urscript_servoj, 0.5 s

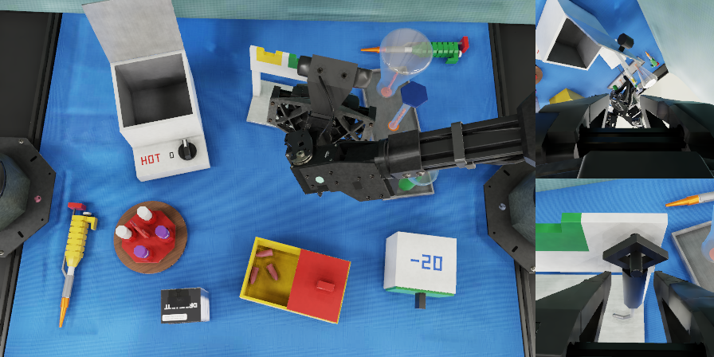R joints 1 22 12 -56 81 125, 163 -86 135, 83 -17 -54, -20 -98 0, 28. L joints 82 -25 22 -45 84 -56, 228 283 326, 4 -71 -70, 75 -44 49, 32. Camera -180 4 819, 27 0 -96, 3 -100 1
servoj([0.0208, 0.3831, 0.2137, -0.9834, 1.4214, 2.1753]) # right
rq_move(149) # right
servoj([1.4389, -0.4368, 0.3829, -0.7865, 1.4719, -0.9828]) # left
rq_move(133) # left

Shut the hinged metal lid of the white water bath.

servoj([0.0707, 0.3712, 0.1786, -0.9542, 1.4832, 2.1601]) # right
rq_move(147) # right
servoj([1.3033, -0.3637, 0.2808, -0.6199, 1.4768, -0.9980]) # left
rq_move(69) # left
